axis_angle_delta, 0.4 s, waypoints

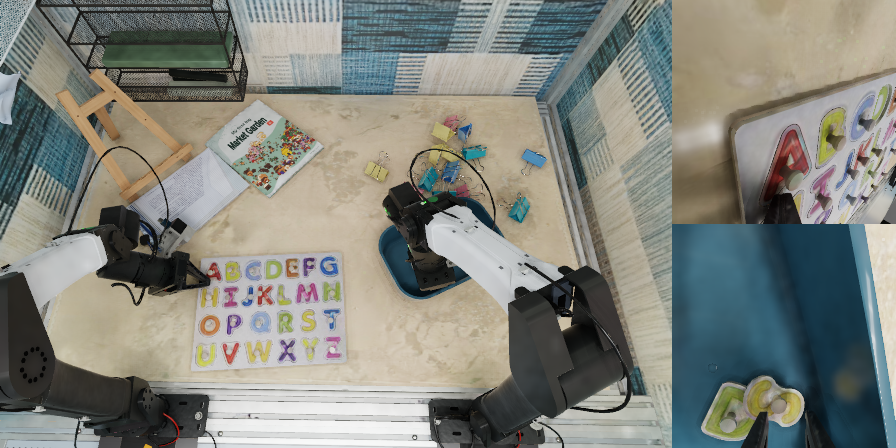R 263 -226 41, -5 -29 -96, -98 -18 10, 20. L 248 243 18, 3 -65 -76, 6 -76 65, 0. Camera 47 -41 791, 40 2 -92, 2 -100 -1

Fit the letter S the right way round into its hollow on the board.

right position: 0.4 -0.1 -1.5; rotation: -0.28 0.37 0.88 1.8; gripper: 1.9
left position: -0.6 0.8 -1.3; rotation: 0.94 0.34 -0.07 4.5
